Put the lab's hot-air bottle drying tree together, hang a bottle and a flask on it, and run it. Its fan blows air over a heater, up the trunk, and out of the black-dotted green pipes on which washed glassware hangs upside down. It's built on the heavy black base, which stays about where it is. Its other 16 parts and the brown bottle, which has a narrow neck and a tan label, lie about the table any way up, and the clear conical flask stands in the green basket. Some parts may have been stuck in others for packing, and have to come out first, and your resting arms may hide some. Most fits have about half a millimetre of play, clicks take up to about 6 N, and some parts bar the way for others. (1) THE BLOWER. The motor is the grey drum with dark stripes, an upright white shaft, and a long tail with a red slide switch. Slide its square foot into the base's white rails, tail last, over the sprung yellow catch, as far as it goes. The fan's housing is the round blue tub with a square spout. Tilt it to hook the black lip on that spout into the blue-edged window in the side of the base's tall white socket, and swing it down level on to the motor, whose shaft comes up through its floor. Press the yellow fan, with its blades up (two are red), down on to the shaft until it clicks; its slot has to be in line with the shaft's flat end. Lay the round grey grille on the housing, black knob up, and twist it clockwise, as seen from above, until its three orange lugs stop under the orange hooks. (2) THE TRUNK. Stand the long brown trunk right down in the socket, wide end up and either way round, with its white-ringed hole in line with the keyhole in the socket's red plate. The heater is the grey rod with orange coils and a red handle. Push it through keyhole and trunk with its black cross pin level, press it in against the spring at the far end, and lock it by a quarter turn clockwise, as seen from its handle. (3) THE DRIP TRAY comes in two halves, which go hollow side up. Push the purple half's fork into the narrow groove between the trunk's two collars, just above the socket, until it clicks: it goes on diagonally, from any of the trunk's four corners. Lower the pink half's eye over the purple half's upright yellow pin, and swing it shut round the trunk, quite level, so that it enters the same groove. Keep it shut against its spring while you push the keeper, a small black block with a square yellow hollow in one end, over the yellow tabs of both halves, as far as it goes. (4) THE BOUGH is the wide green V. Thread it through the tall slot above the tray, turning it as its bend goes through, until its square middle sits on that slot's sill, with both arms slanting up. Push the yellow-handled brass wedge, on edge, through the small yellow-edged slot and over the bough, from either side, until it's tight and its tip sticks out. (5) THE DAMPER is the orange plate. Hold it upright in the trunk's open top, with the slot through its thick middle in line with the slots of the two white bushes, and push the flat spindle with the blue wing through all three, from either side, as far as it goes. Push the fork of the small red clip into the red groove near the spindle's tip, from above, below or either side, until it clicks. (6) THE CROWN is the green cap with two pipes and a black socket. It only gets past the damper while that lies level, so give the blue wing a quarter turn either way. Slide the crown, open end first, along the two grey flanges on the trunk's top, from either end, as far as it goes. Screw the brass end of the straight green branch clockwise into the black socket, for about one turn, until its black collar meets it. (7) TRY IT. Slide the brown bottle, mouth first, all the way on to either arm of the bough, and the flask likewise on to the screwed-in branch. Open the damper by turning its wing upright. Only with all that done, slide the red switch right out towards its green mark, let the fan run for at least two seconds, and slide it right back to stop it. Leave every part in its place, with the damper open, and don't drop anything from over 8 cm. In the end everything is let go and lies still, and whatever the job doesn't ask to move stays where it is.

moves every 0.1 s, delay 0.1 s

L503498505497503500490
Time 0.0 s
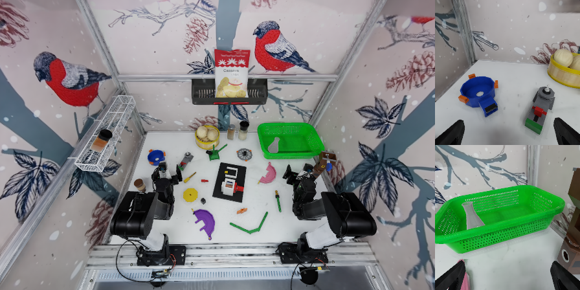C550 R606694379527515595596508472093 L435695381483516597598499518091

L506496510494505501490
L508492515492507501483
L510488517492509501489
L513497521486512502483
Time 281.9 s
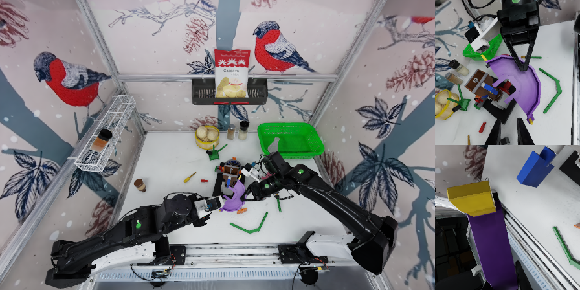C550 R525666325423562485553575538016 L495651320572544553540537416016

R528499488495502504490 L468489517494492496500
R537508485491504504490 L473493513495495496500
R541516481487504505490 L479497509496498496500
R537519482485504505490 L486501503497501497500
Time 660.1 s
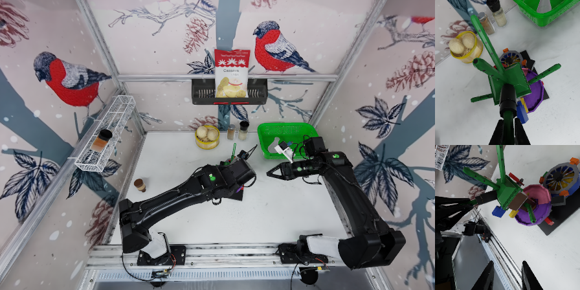C550 R552655347418555514554569548030 L512655348516570570577535447011

L500501500509539540500
L500500500509540542500
L500501500509541542500
L500501500509541542500
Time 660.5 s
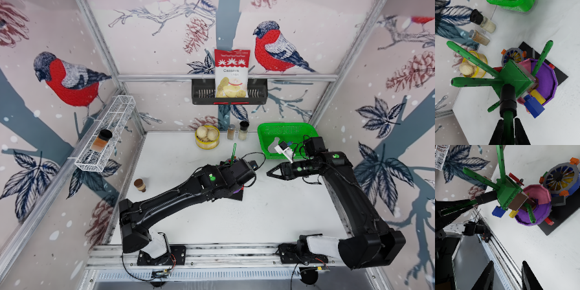C550 R552655347418555514554569548030 L512655348516570569536561430011

L500500500509541542500
L500500501510542543500
L500501500508533534500
L500501500506523524500
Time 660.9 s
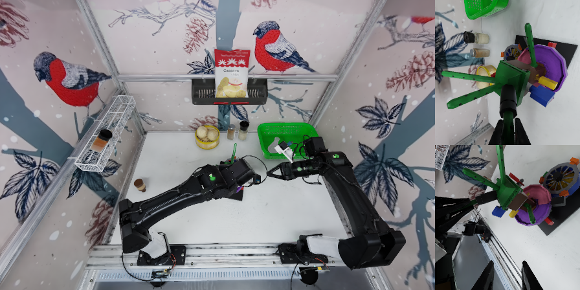C550 R552655347418555514554569548030 L512655349516570569488571431011

L499501500504514515500
L499501501503509511500
L499501501502507508500
L499501501502505507500
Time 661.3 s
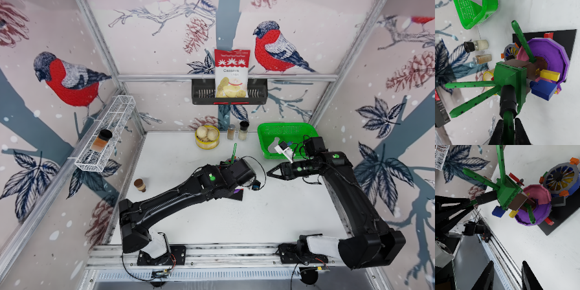C550 R552655347418555514554569548030 L512655349516570569477571433011

L499501501501504505500
L499501501501502503500
hold
hold
